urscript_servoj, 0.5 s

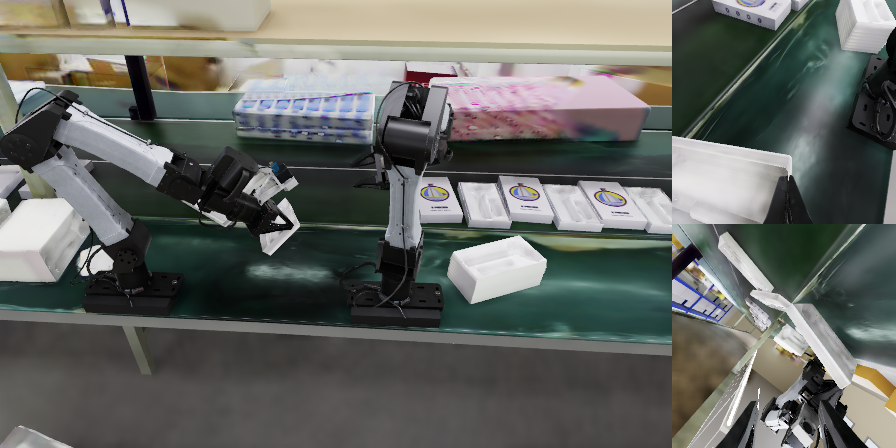R joints -18 81 53 -78 -64 27, 220 -190 174, 16 89 -42, -75 -17 -64, 46. L joints -80 67 31 -3 -13 -14, 95 -44 116, 35 -71 -62, -88 -47 5, 2. Camera -703 -198 710, 80 5 -59, 6 -100 0
servoj([-0.3155, 1.4134, 0.9220, -1.3658, -1.1196, 0.4689]) # right
rq_move(131) # right
servoj([-1.4012, 1.1671, 0.5382, -0.0562, -0.2214, -0.2382]) # left
rq_move(250) # left

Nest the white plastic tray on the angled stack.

servoj([-0.3103, 1.4118, 0.9354, -1.4073, -1.1763, 0.4886]) # right
rq_move(129) # right
servoj([-1.1716, 1.2803, 0.4407, 0.7749, 0.0087, -0.7442]) # left
rq_move(255) # left
